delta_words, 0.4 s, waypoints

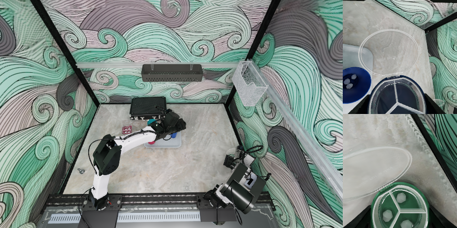R 406 884 352, 22 77 60, 94 0 -34, 74. L 61 728 518, 50 62 61, 79 -61 -3, 73. Camera 898, 1 77 64, 100 -1 0

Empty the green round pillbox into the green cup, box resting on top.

R right 1 up 20 away 3 tipaway 0 close 11 L up 21 away 5 tipaway 24 tipleft 5 close 11
